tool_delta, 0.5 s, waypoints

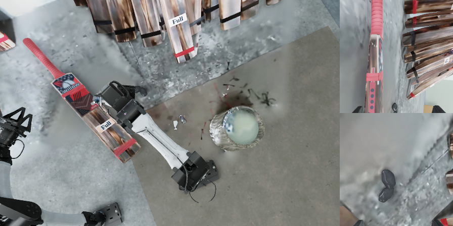R -186 751 212, -24 82 52, 13 -50 86, 63. L -614 781 137, 28 32 91, 22 -94 26, 65. Camera 947, 0 98 18, 100 0 0

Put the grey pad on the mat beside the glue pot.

R469519539538512492499 L500500500500500500501
